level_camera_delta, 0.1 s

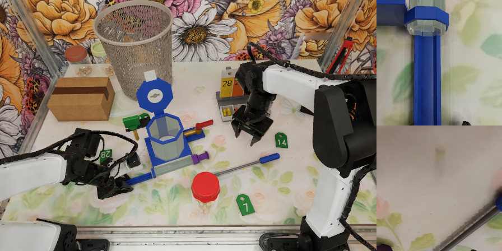R 156 642 432, -11 99 -10, 79 2 -61, 50. L -207 704 314, 51 85 14, 32 -4 -95, 37. Camera 721, -3 80 60, 100 3 0

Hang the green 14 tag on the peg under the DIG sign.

R571500503499456498499 L517461499506504488515
